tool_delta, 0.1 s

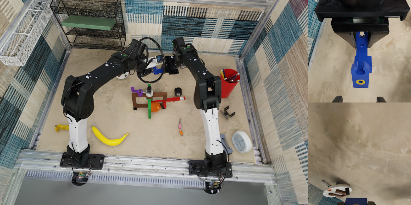R 70 854 699, -50 83 23, 23 39 -89, 22. L -7 769 642, 47 75 46, 24 39 -89, 33. Camera 946, 2 87 49, 100 -2 0

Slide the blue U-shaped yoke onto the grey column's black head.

R500500500500500500478 L500500507500500500501
